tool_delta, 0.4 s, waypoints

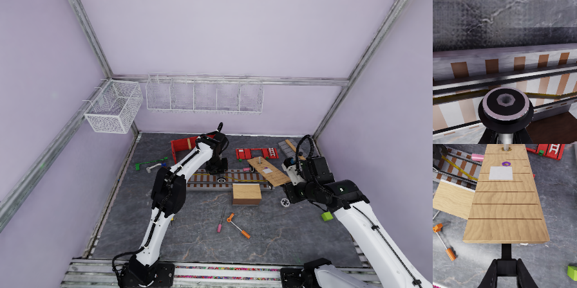R 281 642 312, -16 87 46, 95 0 32, 20. L 32 784 461, 28 96 -1, 96 -28 1, 15. Camera 859, 1 77 64, 100 -1 0

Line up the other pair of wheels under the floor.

R500500500500500500480 L503494502503502499485
